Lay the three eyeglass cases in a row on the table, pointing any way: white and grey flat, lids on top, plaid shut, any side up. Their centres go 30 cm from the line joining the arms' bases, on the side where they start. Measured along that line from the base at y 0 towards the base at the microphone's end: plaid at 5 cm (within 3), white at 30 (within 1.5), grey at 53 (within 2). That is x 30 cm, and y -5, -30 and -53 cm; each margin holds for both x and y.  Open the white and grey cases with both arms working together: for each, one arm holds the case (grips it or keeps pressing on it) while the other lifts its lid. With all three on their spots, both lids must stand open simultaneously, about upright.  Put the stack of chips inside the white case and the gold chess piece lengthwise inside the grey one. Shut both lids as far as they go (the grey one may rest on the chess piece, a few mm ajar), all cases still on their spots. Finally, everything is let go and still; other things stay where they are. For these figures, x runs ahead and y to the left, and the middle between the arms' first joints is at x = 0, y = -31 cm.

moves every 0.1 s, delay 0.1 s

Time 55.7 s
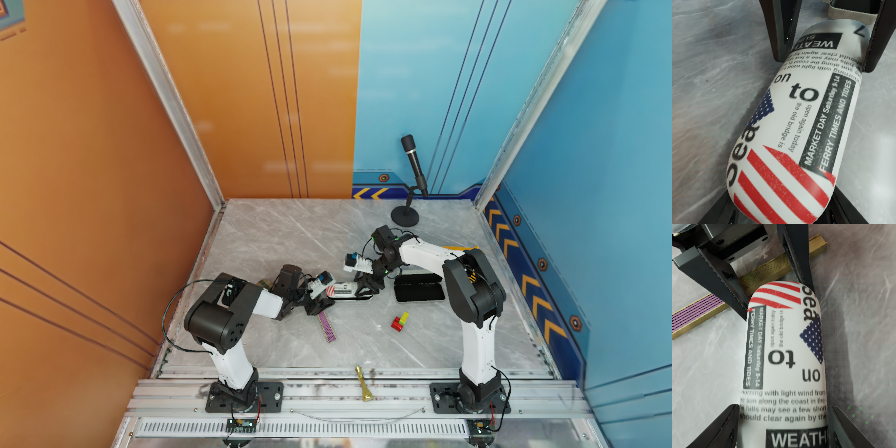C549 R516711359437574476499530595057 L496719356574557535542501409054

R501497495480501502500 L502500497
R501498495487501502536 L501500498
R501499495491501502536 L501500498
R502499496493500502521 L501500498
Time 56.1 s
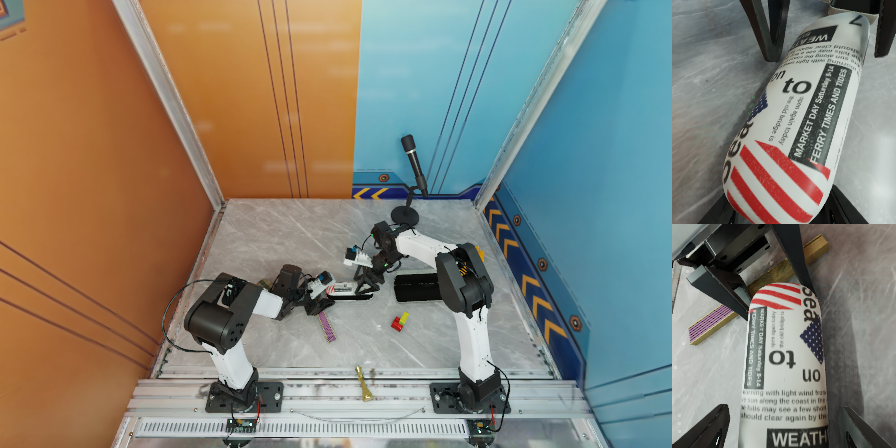C549 R516709359437571468499540592092 L496719356574557535542501409054

R503500497494500501500 L502500498
R506496500495500501500 L502500498
R508495502496500501500 L501500498
R509492502500499501500
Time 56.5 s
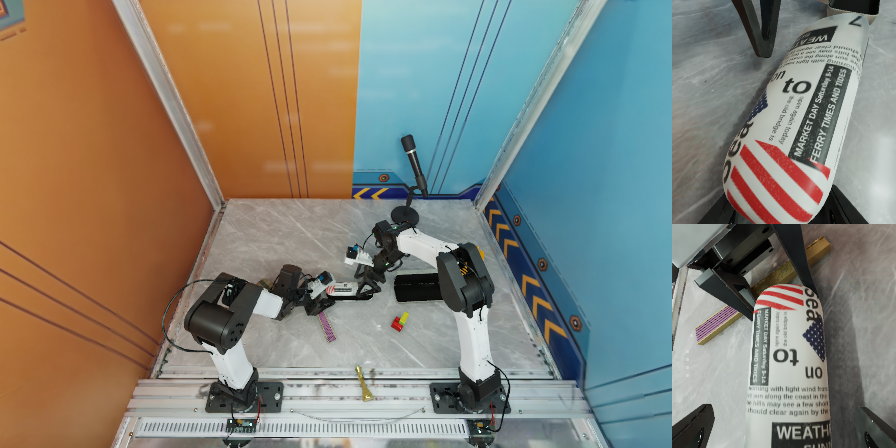C549 R517708360437570468499541591093 L496719356575557534541500409054

R509490501504498500500
R504489497514497499500
R501486495523497498500
R498485494533498499500
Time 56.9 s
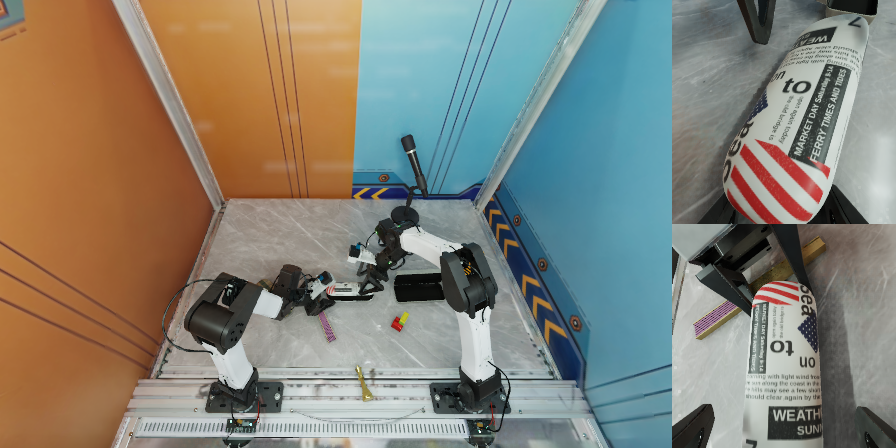C549 R520706359438573473499534594093 L496719356575557534541500409054

R491485498539499501500
R490491502541501502500
R490494509541503503500
R492496515542503503500
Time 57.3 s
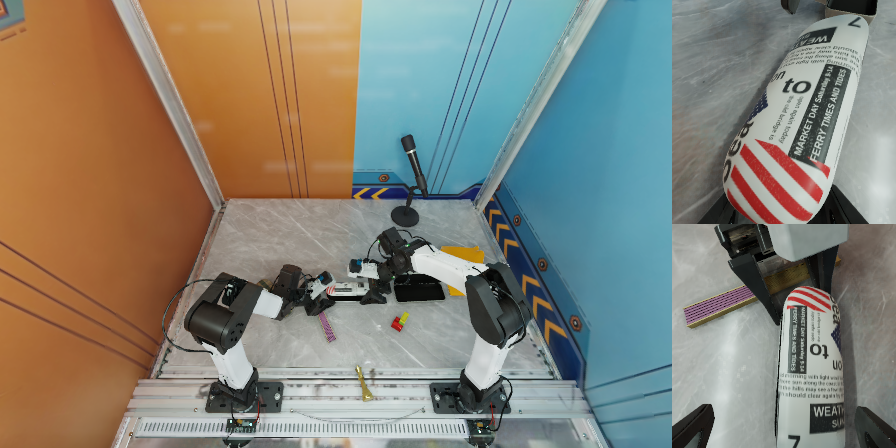C549 R519704352438578497494499600093 L496719356575557534541500409054

R492496518542503503500
R493495519542503504500
R494493519543503504500
R494490519540503505500
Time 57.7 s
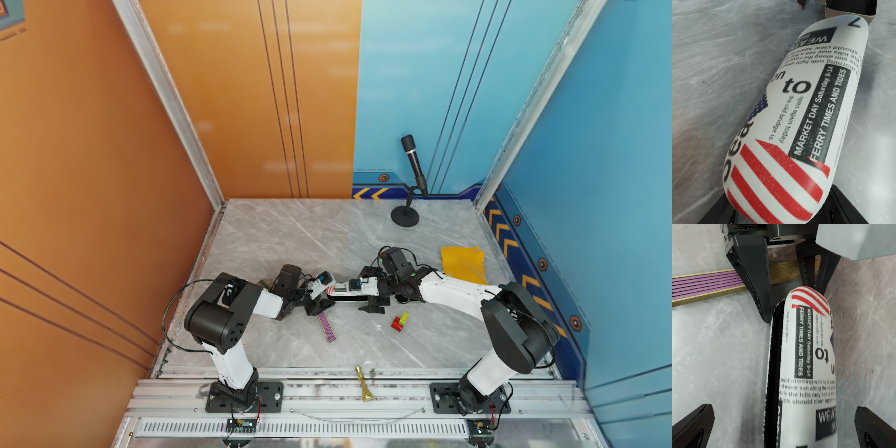C549 R518707351437574524494465594093 L496719356575557534541500409054

R494487519538504505500
R493483520531504506500
R494481518525504506500
R495480517518503505500
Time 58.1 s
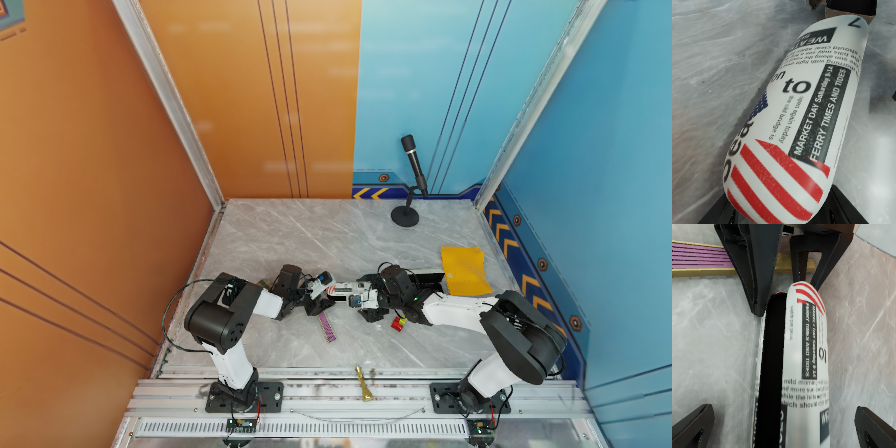C549 R518709352437564543496442581093 L496719356575557534541500409054

R496483513513502504500
R497487509509502503500
R498490506506501502500
R499492505505501502500
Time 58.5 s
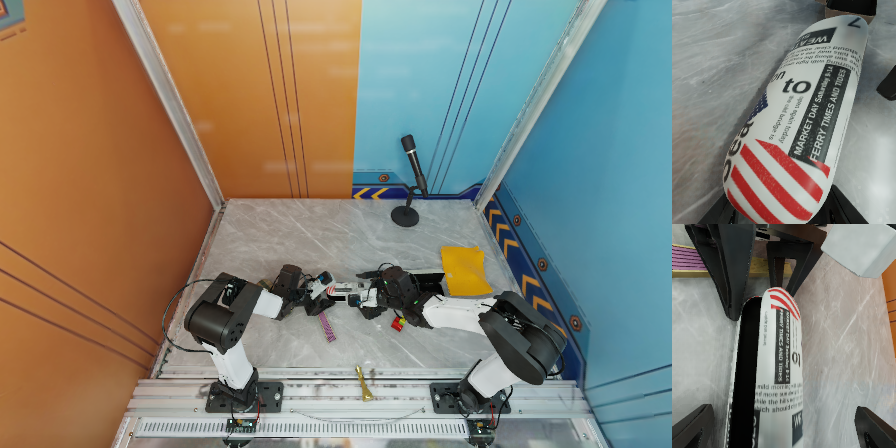C549 R517706355436560548498436577093 L496719356575557534541500409054

R499493504504501502500
R499496502
hold
hold
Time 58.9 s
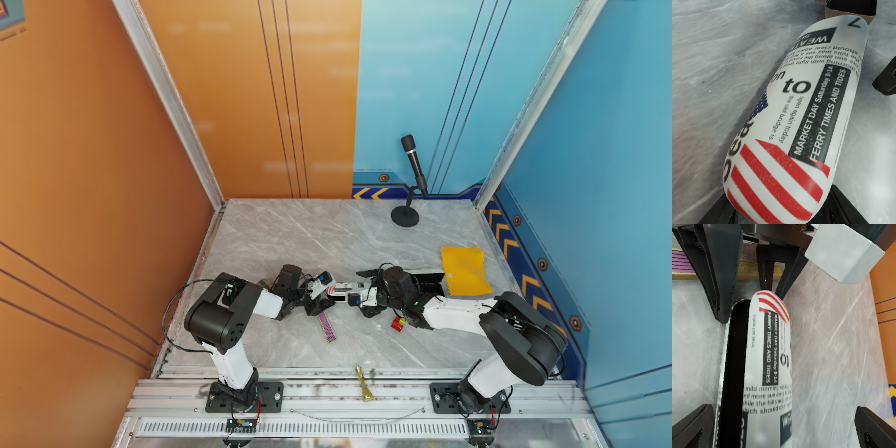C549 R517704356435557551500433574093 L496719356575557534541500409054

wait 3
R501501501
R501501503
R501501508
R500501512
R499500517
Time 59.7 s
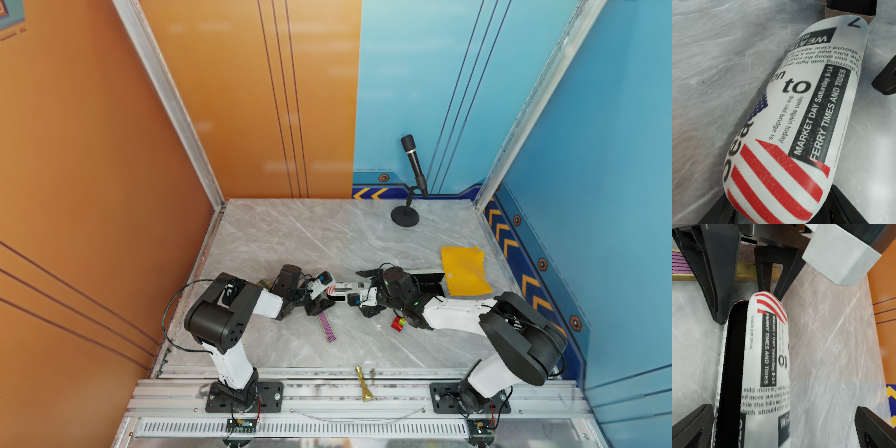C549 R517704356435556552500432574093 L496719356575557534541500409054

R497501520
R496501519498498499500
R497502516496498499500
R498500514493498499500
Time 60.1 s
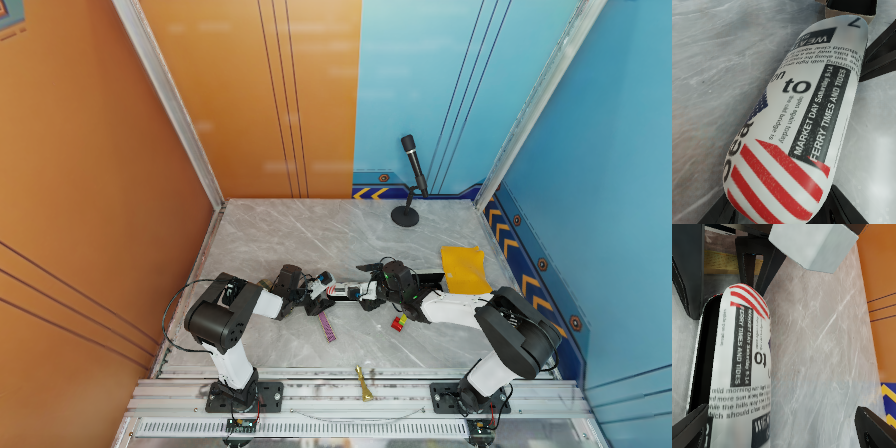C549 R517703361435556552500432574093 L496719356575557534541500409054

R499498516492499499500
R499496518490499499500
R499497518488499499500
R500500515485499499500
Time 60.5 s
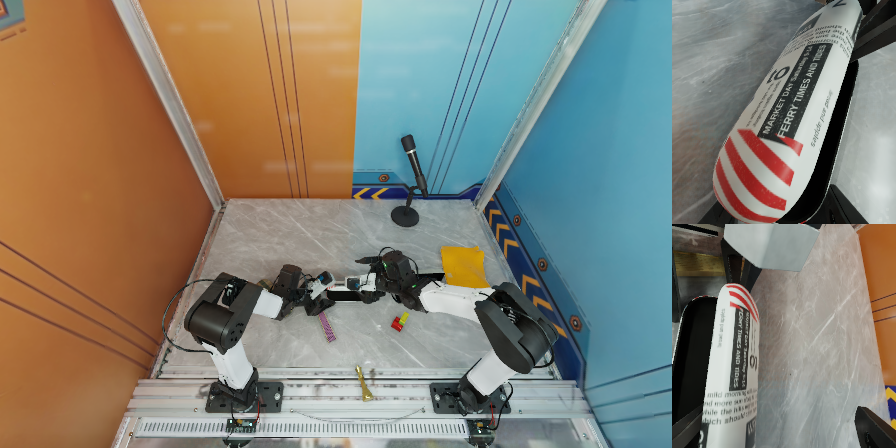C549 R516700366435558549500436577093 L496719356575557534541500409054

R500504512482499499500
R500507509481498499500
R501508508480499499500
R501508505482499499500
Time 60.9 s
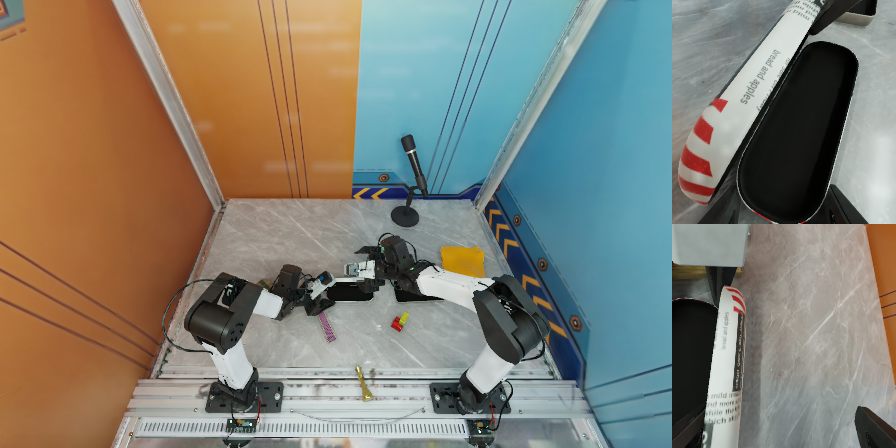C549 R516698372435564541499446584093 L496719356575557534541500409054

R501507504484499500500
R501507500487499500500
R501506498489500500500
R501505495491500500500
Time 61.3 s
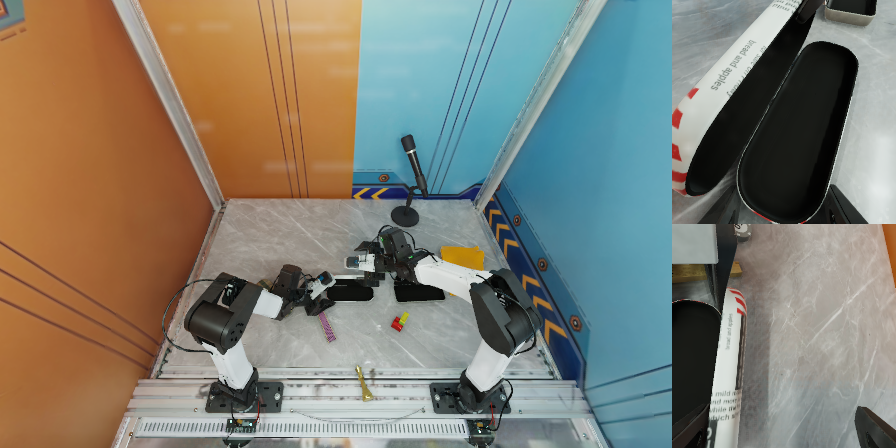C549 R516698373435568535498453588093 L496719356575557534541500409054

R500503493492500500500
R500502493493500501500
R499500492494500501500
R499499494495500501500
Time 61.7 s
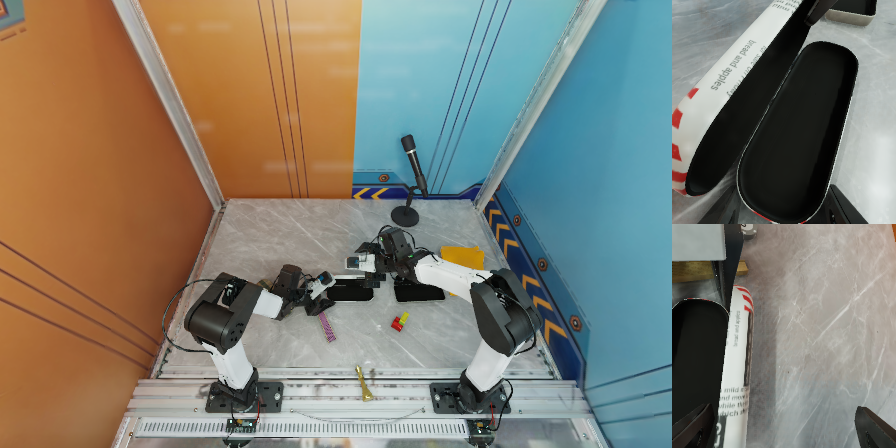C549 R517699372436569533498456590093 L496719356575557534541500409054

R499499494495500501500
R500499496496500501500
R500498496496500501500
R500498496496500501500
R500498496496500501500
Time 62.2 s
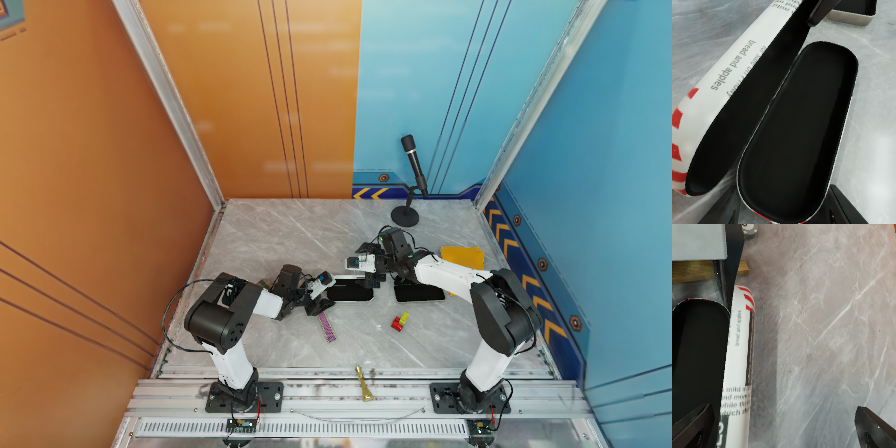C549 R517699372436570533499457590093 L496719356575557534541500409054

R500497497497500502500
R499496498
R498496500
R498497500
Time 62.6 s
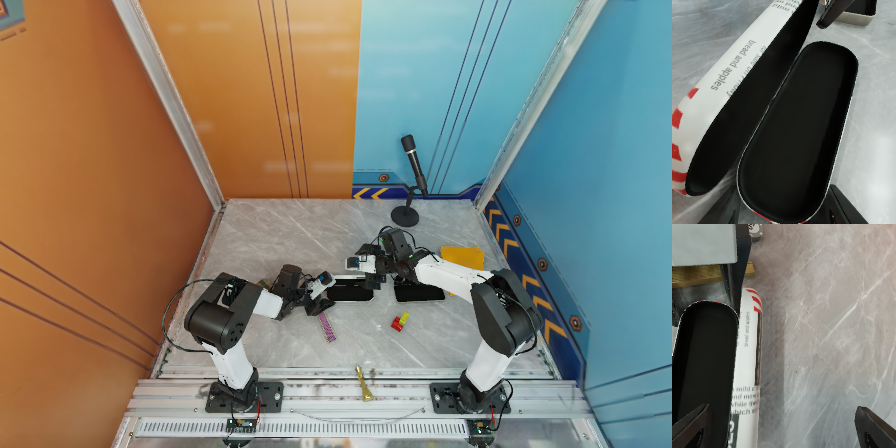C549 R517699370435570530499459591093 L496719356575557534541500409054

hold
R499499502
R500499502
hold
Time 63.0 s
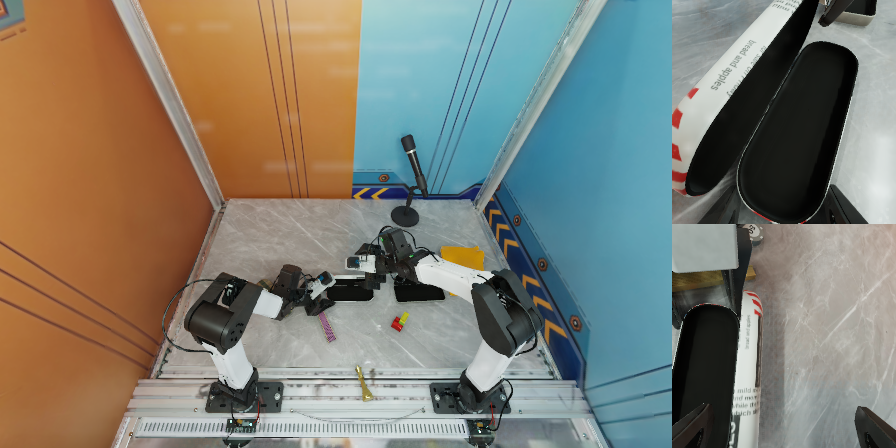C549 R516698370435570530499459591093 L496719356575557534541500409054

hold
hold
R500498500 L500500500500500501514
R500495500
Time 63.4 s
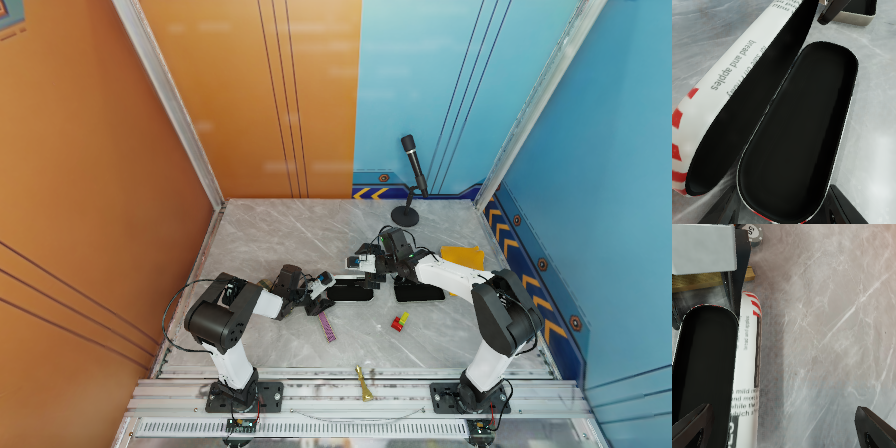C549 R516698370435570530499459591093 L496719356575557533541500409058

R500488498
R500481497 L498500503500499501492
R501479485501495495500 L498499503500499500509
R502482475502491492500 L498499503500499500512
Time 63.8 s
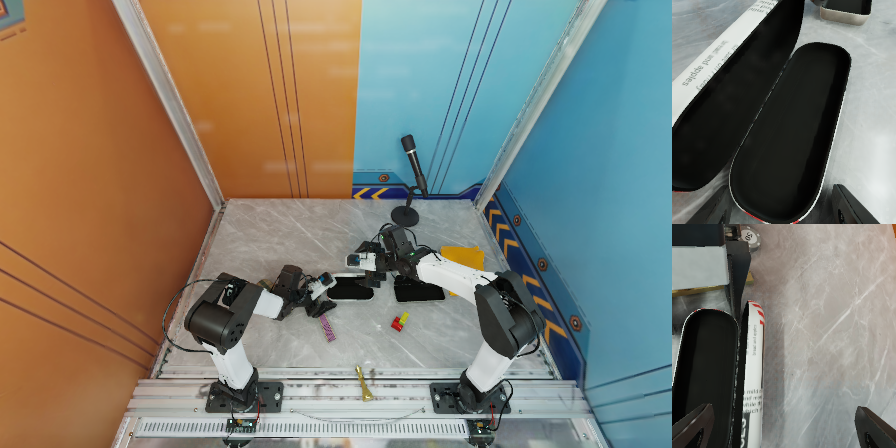C549 R516693370435569531499459591093 L497719355576557532539500408066

R504496453504481484494 L497498502500499500509
R506509437505473477494 L494497502
R509521423507466471489 L488495501
R514530416508461467492 L482492500
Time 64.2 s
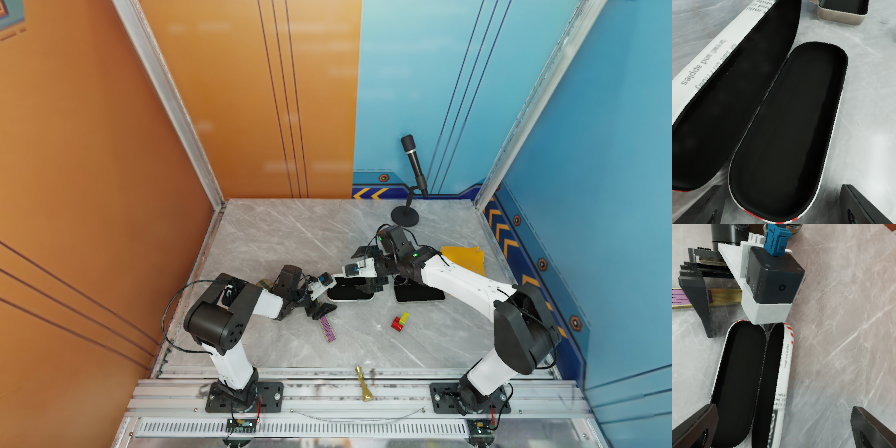C549 R514688357437574523478455586086 L496719354576557532539499408075

R519535413510458464489 L478487499
R522537413512455463493 L479483497
R524536415514454464490 L482479497502502500500
R526535417516452464494 L484478497502502500500
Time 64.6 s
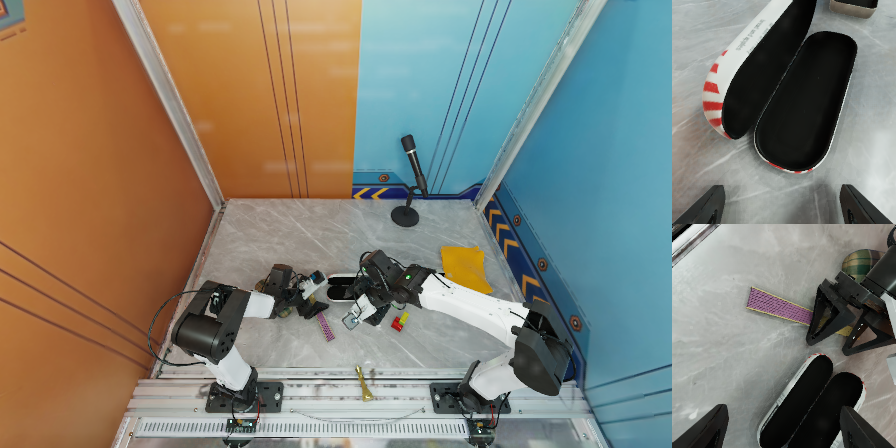C549 R513694326455589507427459555071 L488716354573559534543498410075

R527533421517452465490 L479479501497498505500
R527531424519451466493 L473479508494493510500
R527528434520454469492 L460478518487486520495
R527527444520458471495 L448481522481480529495
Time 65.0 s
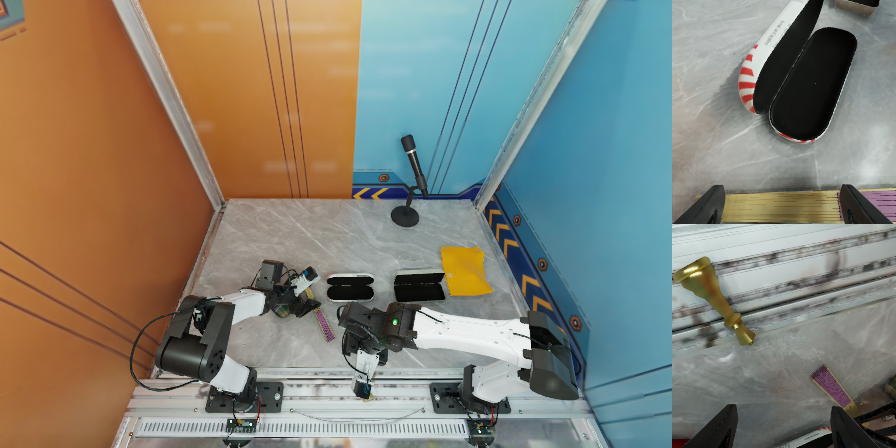C549 R514699297475597505403475502059 L480710355566567534549496413073

R525525466517469476500 L439486521476478535494
R522520482515478480500 L435493514473478539500
R517512499511489486500 L443504504474482533500
R513508505508494490500 L453508497478486527500
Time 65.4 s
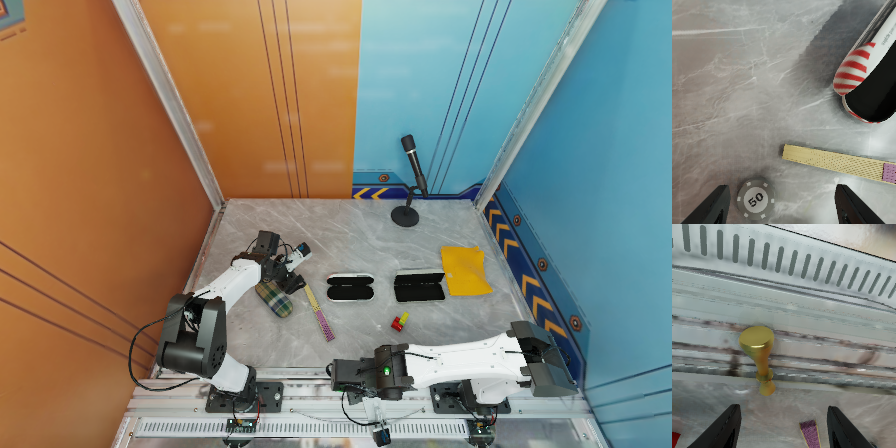C549 R517703285487599511404490474057 L465703365534589529565499424068

R512508507506497492500 L468508492485491517500
R512508506505497492500 L481503496492494510500
R512508506505497492500 L489500501497496505500
R512509505504497492500 L493498506500497503500
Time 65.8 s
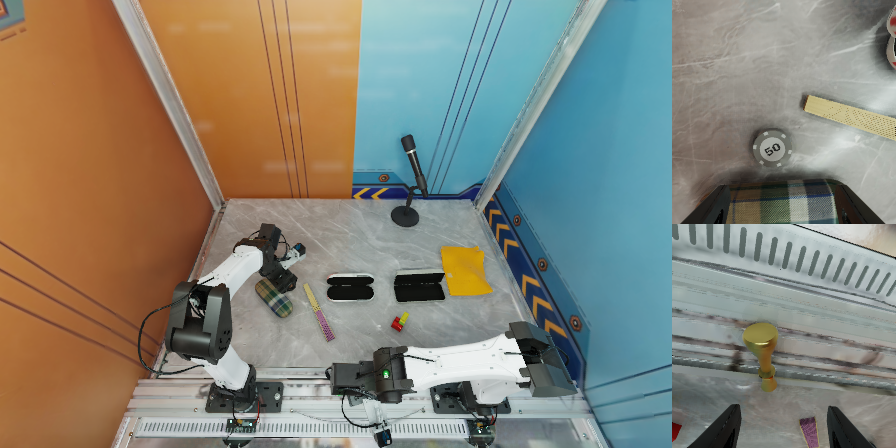C549 R518703285488598513404492473057 L458706361520597517569498428068

R510508504503498493500 L496497510502497502500
R508506503502498495500 L497497511503497501500
R505503502501499497500 L498497510503497500500
R503502500 L498498508
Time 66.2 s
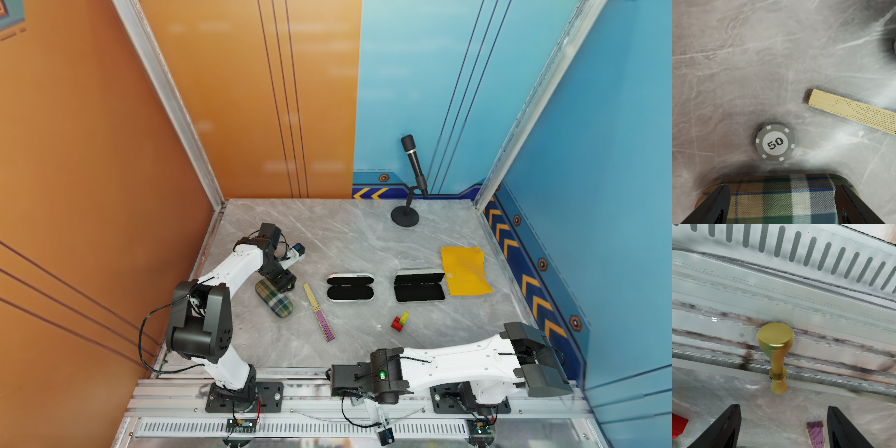C549 R520705286493598516405498470057 L457705361518597517571499429068

R502502500 L499499506
R502502500 L501499505
R501502500 L501500503
R501502500
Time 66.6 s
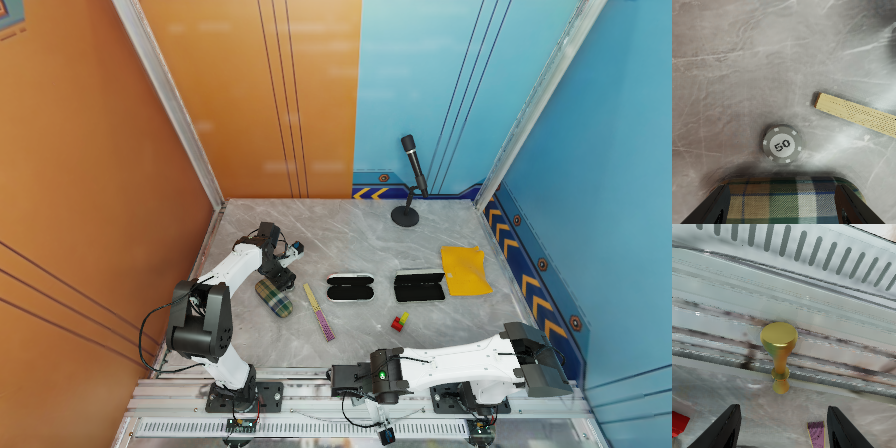C549 R520705287493598516405498470057 L457705363518597519572500430068

R501502500
hold
hold
hold
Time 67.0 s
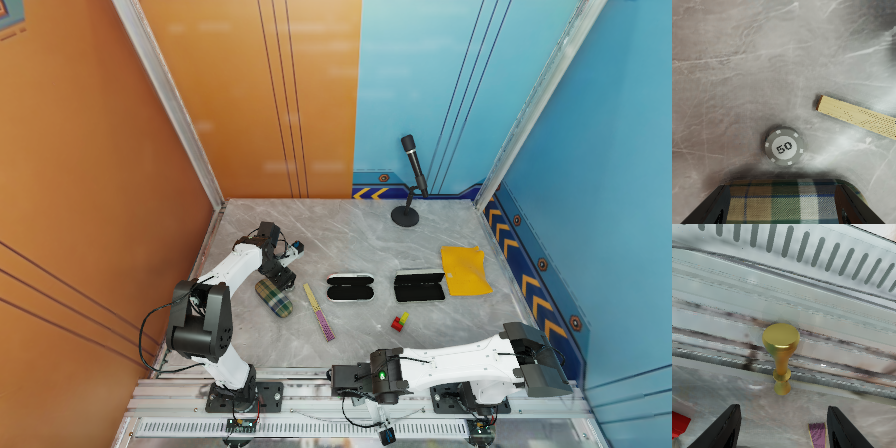C549 R520705287494598516405499470057 L457705363518596519572500430068

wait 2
R500505500 L501505499
R500510501 L501510500
R499519502 L502521500
R497525503500501501500 L503531499
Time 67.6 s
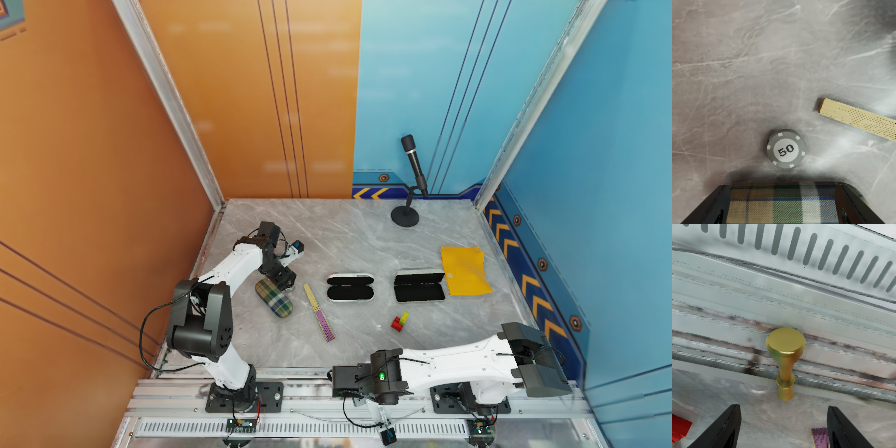C549 R522708287495599516405500470057 L457706365518596521572501430068

R495528503 L503536498
R493528503500501503500 L504536500
R490521503500501505500 L504527502
R489515503500501505500 L503520502
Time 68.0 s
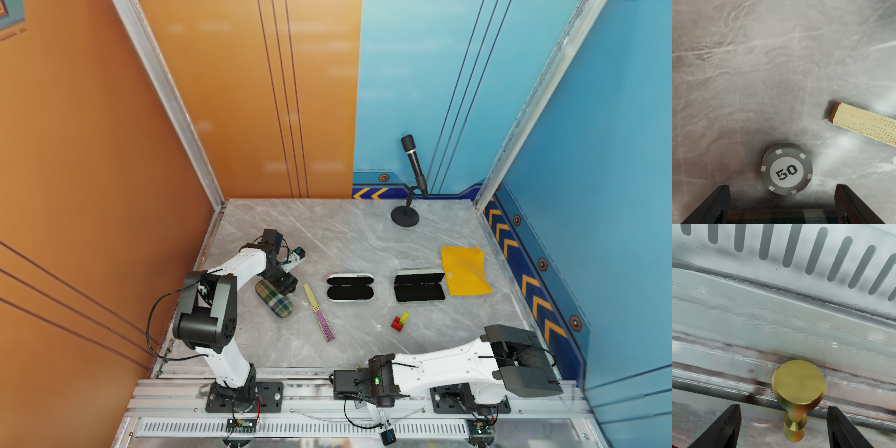C549 R523718287498599516405503470057 L457717364518597518572500430068

R489507503500501505500 L503512500
R491503503500501504500 L503509498
R494501503500501503494 L503507496
R496501502500501502494 L502507494
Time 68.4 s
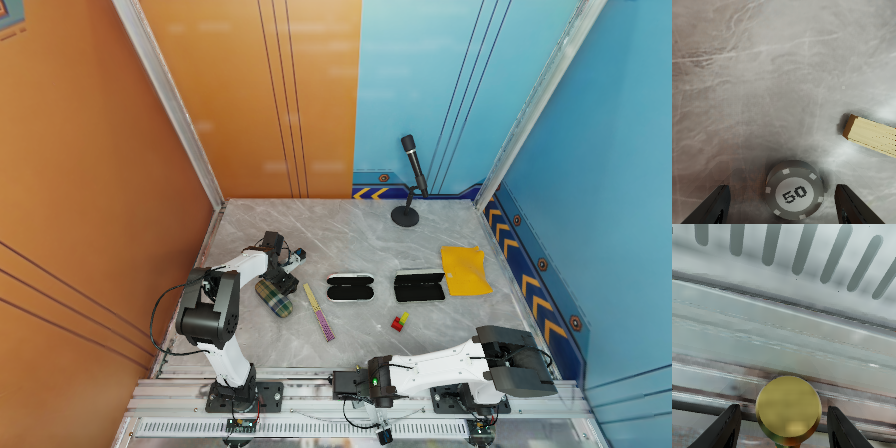C549 R521720287495599516404500471054 L458719366518596521572501431068

R497500502500501501488 L502507493498501501494
R497500502500501501488 L502507492497501501494
R497500502500501501488 L502507492497501501488
R497499502500501501488 L501506493497501501488
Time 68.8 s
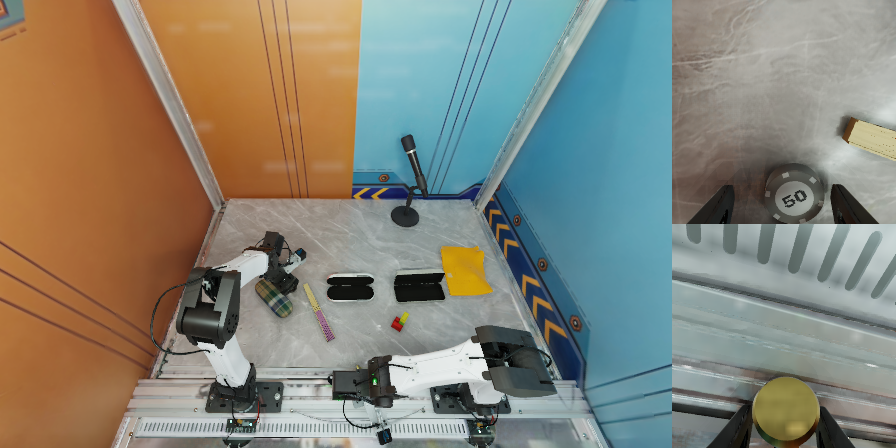C549 R521720287495599516404500471038 L458719366518596520572501430059

R497499501500501501488 L500504494498500500488
R498499501500500501488 L499501497499500500488
R498499500500500501488 L499500498500500500488
R498499500500500501488 L500499499500500500488
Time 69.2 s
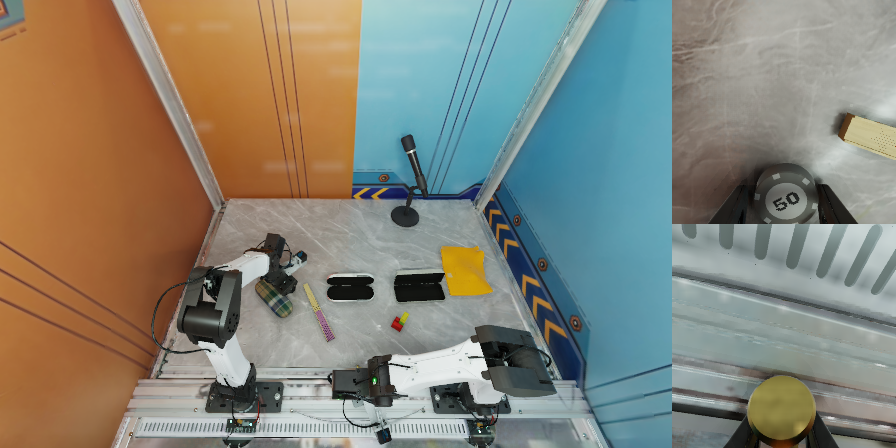C549 R521720288494598516404499471027 L458720365518597519571500430040

R498499500500500501494 L500499499500500500488
R499499500500500501494 L500499499500500500488
R499499500500500500494 L500499499500500500488
R500499500500500500504 L500499499500500500494
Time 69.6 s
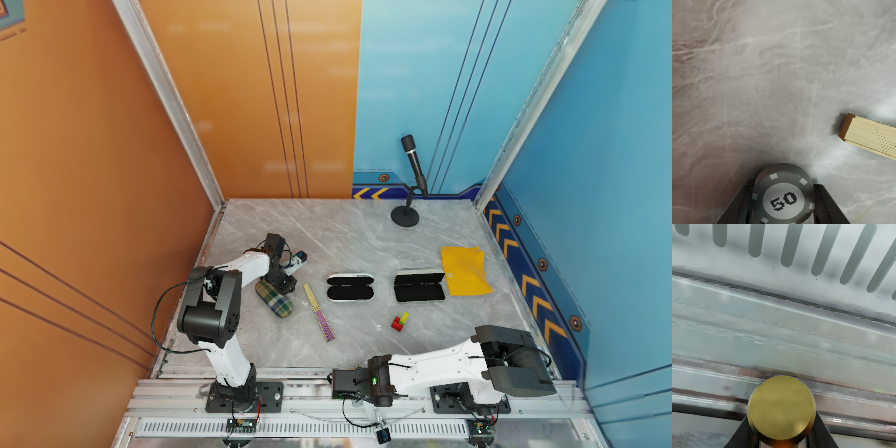C549 R520720288494598516404499471027 L458720365518597519571500430038

L500499499500500500494
R500497500 L500499499500500500494
R500495500 L500499499500500500504
R500488500
R501481501
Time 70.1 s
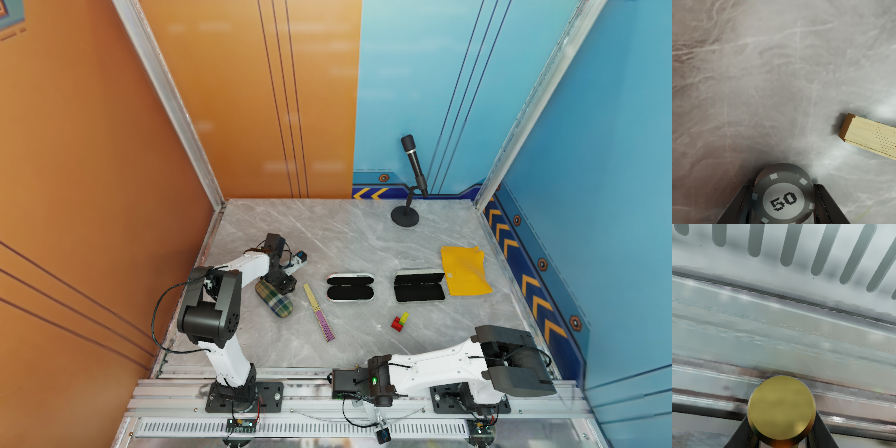C549 R520720288494598516404499471027 L458720365518597519571500430038

R505471508500506501500
R510463515501512503500
R522457529501523504500
R531455539501532504500
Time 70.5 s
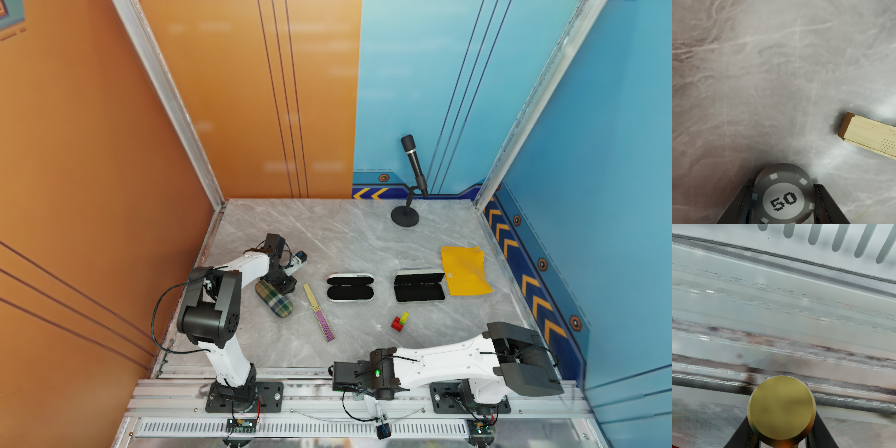C549 R522712292493598517402497480027 L458720365518597519571500430038

R540459549502542504500
R545464554503547505500
R549474557503551505500
R550481559504553506500
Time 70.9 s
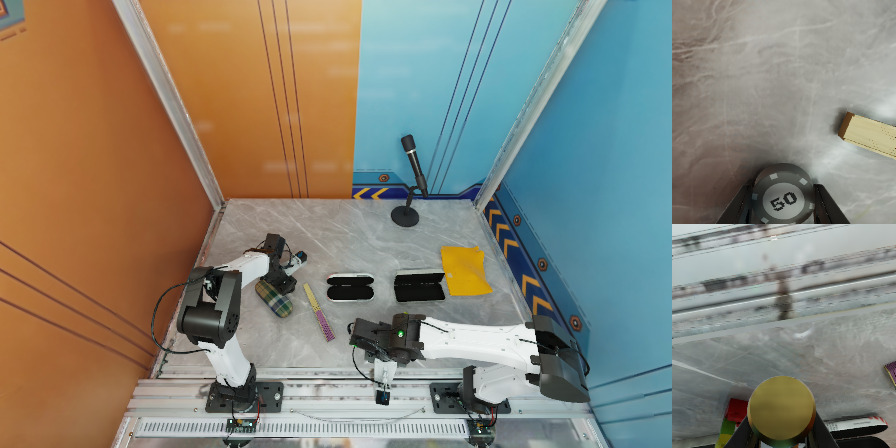C549 R534701311496598521404490527027 L458720365518597519571500430038

R550490561504554506500
R549496561505554506500
R548500561506554506500
R544502562507554507500
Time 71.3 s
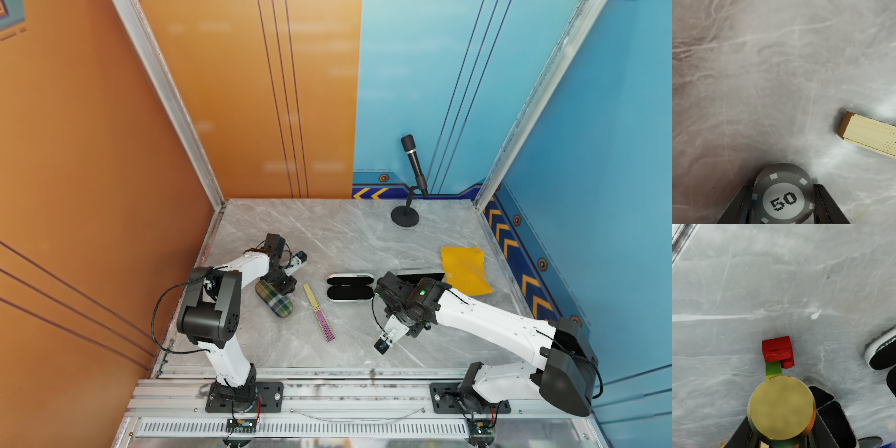C549 R549699329504597524431485571027 L458720364518597519571500430038

R537504559508550506500
R531502558509545506500
R519498546510534506500
R512496535509525505500
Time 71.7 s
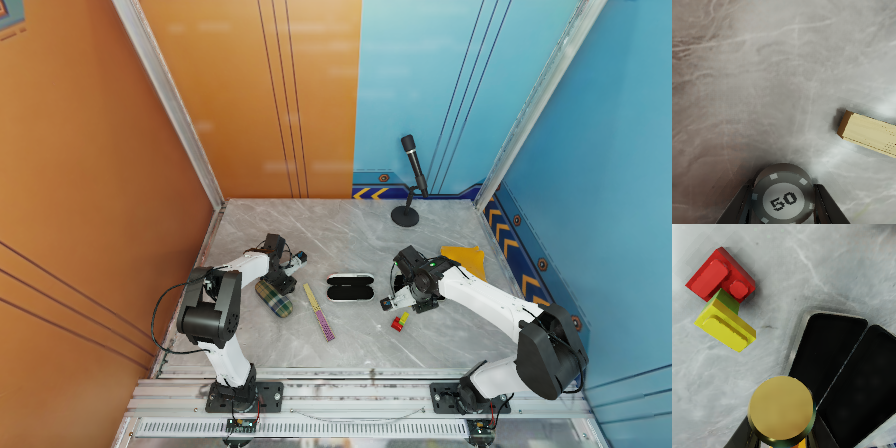C549 R565702348514596523480480596027 L458720364518597519571500430038

R503495520507514504500
R499495512505508503500
R497495508504504502500
R497495508504503501500
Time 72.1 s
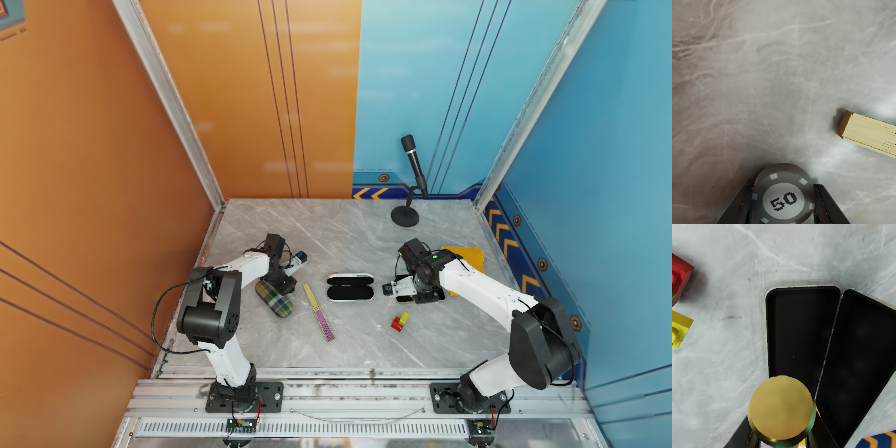C549 R566702351515596524490477597027 L458720364518597519571500430038

R497495507504502501500
R497495507504502501500
R497496506503502501500
R497496505
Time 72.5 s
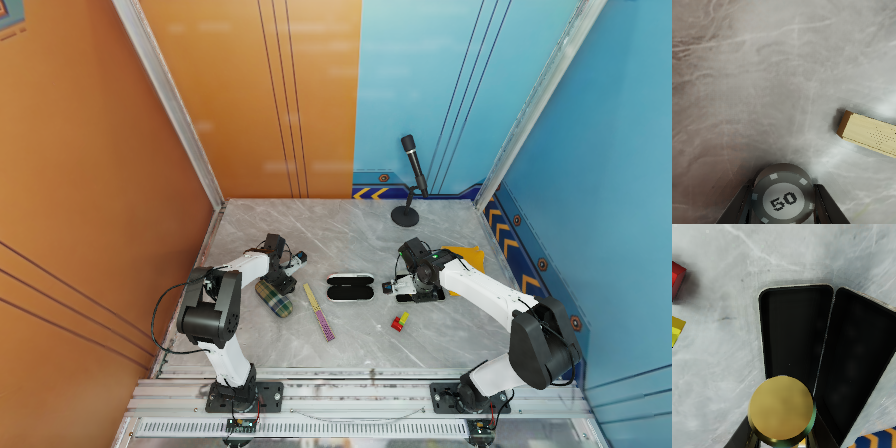C549 R566701352515595526492475597027 L458720364518597519571500430038

R498498502
hold
hold
hold
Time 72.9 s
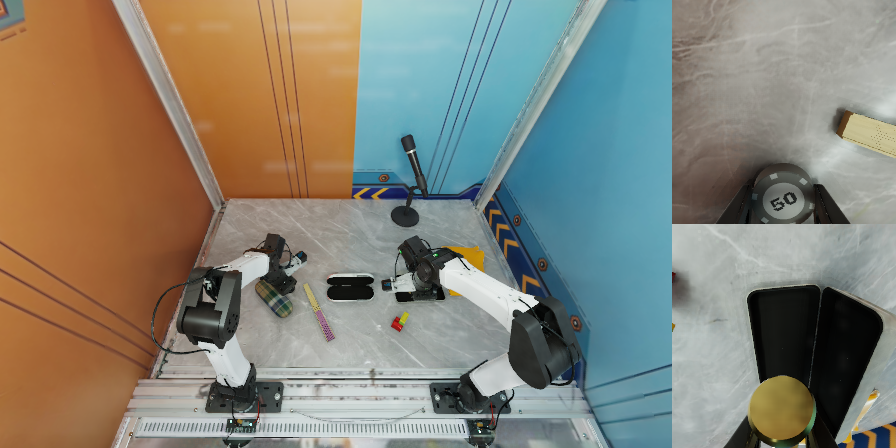C549 R565700353515595527494474596027 L458720364518597519571500430038

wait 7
R501507501 L500498501
R502513502 L500496501
R503526506500499500500 L500489501
R504536508 L500483500
R505539511 L506472500499497500500
R504536514 L512465499498495500500
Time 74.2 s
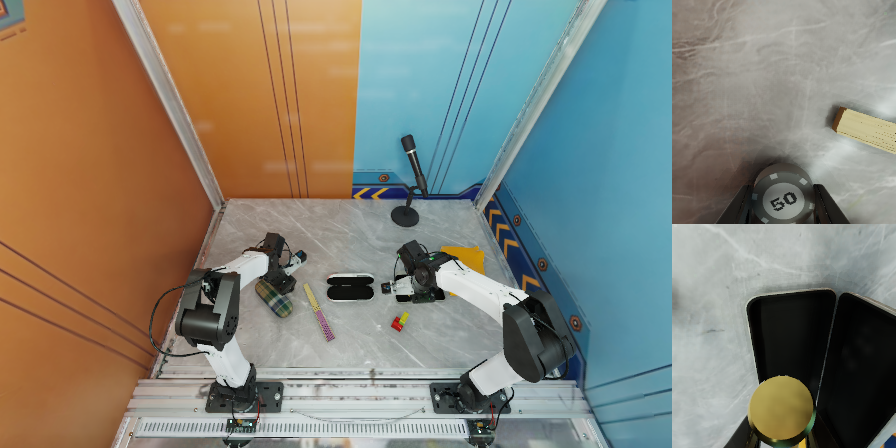C549 R567710354517595525494476597027 L458717364518597519572500430038

R501526514503497502500 L524456494497490501500
R499519512503497502500 L532452488494485501500
R498512509502497502500 L542454482493478502500
R499508506501497501500 L547459480492473503500
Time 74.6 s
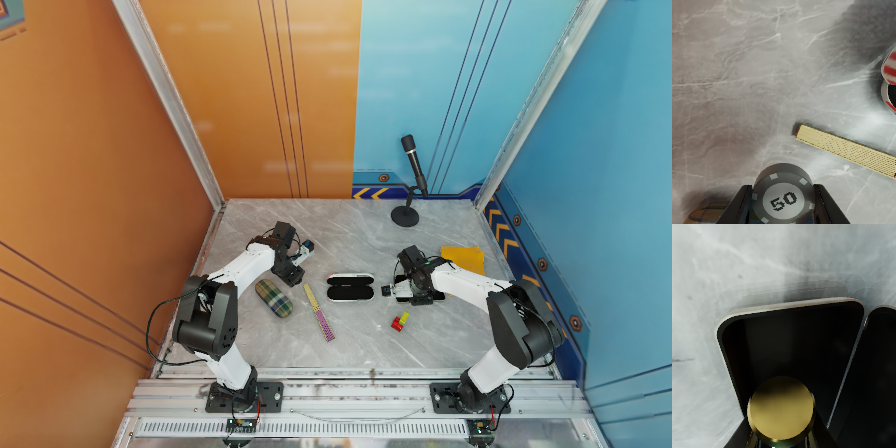C549 R568717357516595527494474596027 L470701364517596521577500436038

R500506502 L552475477492467503500
R500504500 L555487476493463504500
R501504498 L556506478494459504500
R501504498 L558519481496457504500
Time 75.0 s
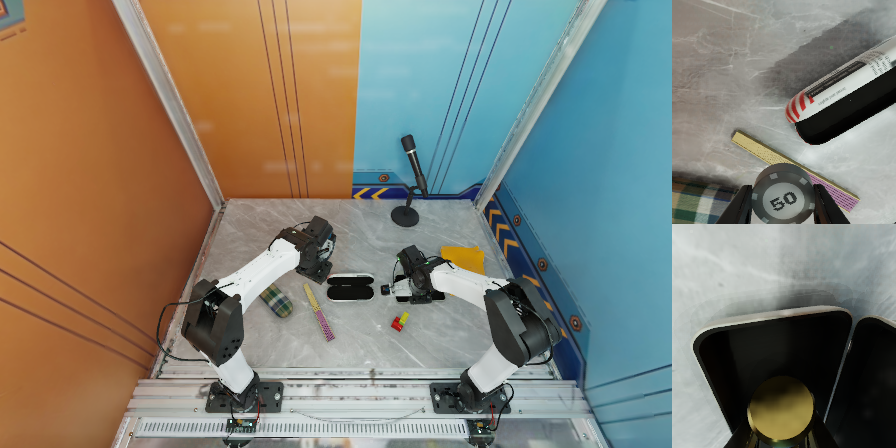C549 R567717358515595528493473596027 L490692357513597521589498454038

R501504498 L551526486499459503500
R501504498 L545526491503462501500
R500502498 L530520499504469501500
L520515506505475500500
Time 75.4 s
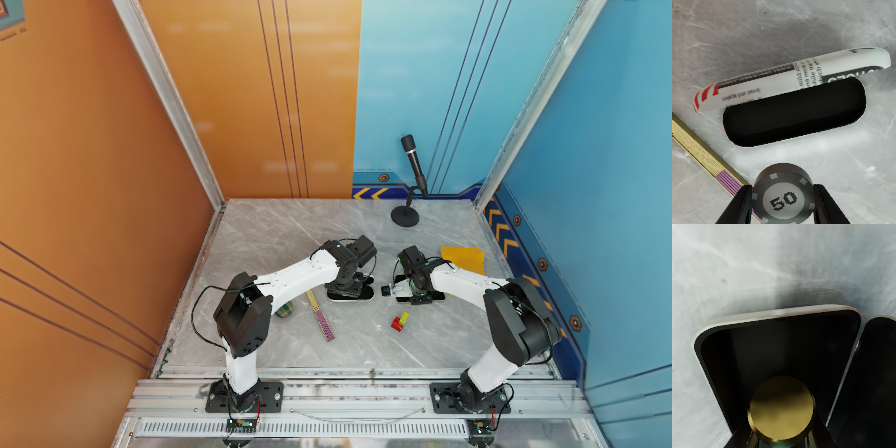C549 R568718358516595527492474596027 L510699348504598521599499486038

L509509510504483500500
L503507510504489501500
L500506509503494502500
L500506508502497503500
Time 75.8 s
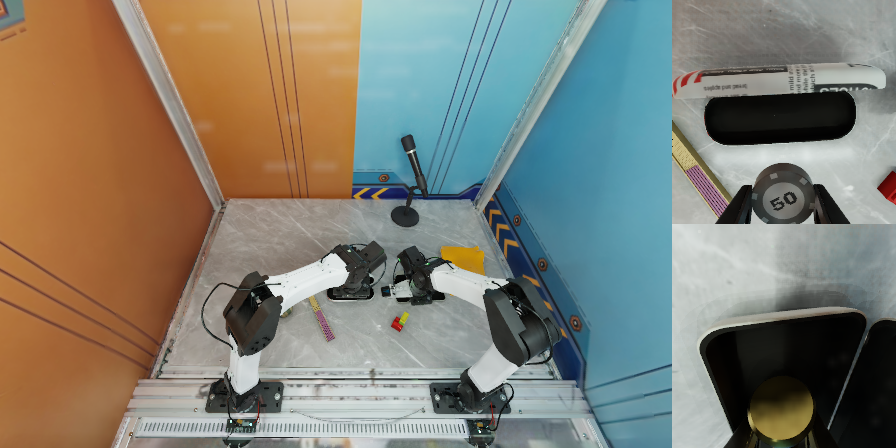C549 R568718358515595527492474596027 L512699349503597524600497499038

L500507507502498503500
L500507507501498503500
L499506506501499503500
L499504504
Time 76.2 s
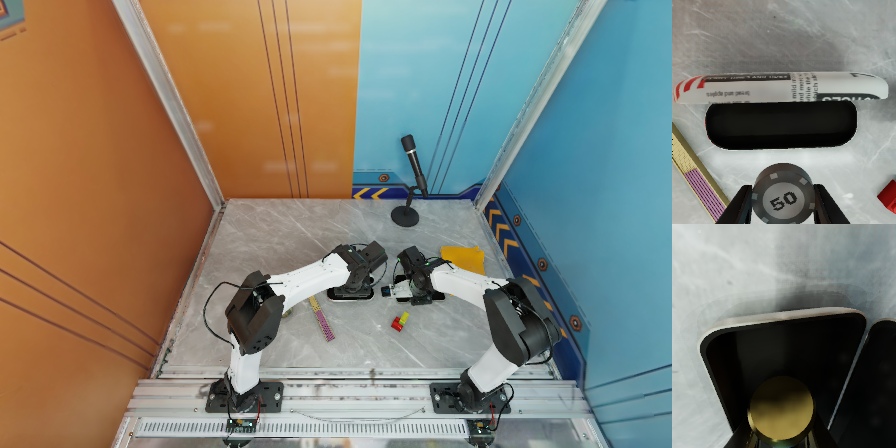C549 R568718358515595527492474596027 L512701351501597525600499501038

hold
hold
hold
hold
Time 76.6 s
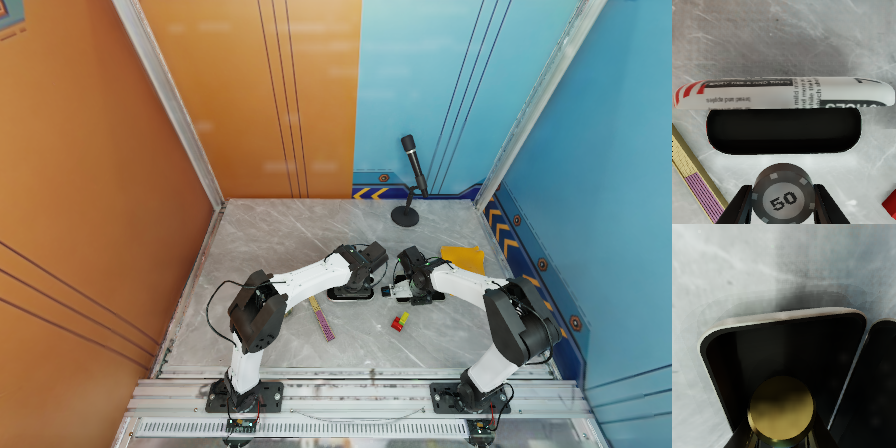C549 R568718358515595527492474596027 L512701351500597526600500501038

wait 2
L500506502
L500512504
L501525508499499500500
L499537512
L496544512
L495545512
